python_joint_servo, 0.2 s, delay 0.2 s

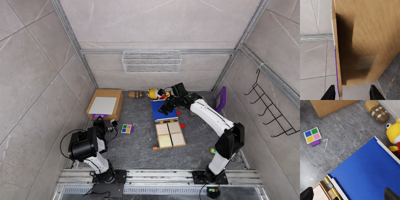R joints 30 101 94 -44 -18 -22, 379 -26 237, 35 57 -74, 85 -53 0, 92. L joints 22 97 11 73 5 91, 352 430 100, 94 29 -21, -20 -6 -98, 46. Camera -122 54 892, 65 1 -76, 1 -100 0
right.servo_j([0.520, 1.769, 1.649, -0.776, -0.315, -0.390])
right.gripper.move(0.092)
left.servo_j([0.381, 1.688, 0.199, 1.274, 0.085, 1.596])
left.gripper.move(0.046)

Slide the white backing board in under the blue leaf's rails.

right.gripper.move(0.093)
left.servo_j([0.362, 1.791, 0.241, 1.428, 0.062, 1.585])
left.gripper.move(0.034)
